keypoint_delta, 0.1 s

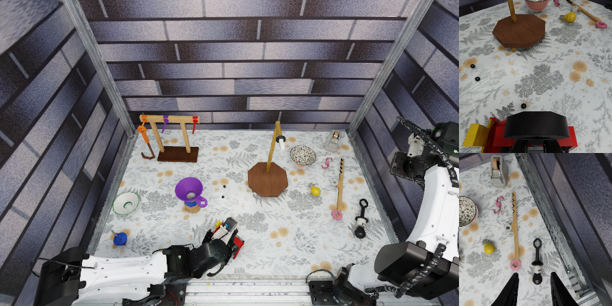R 525 593 411, 21 84 49, 92 0 -40, 35. L 6 780 276, 53 52 67, 76 5 -64, 16. Camera 893, 0 78 63, 100 0 0

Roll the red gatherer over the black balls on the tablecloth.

R500500500496500502504500498 L505488501497486512521489492
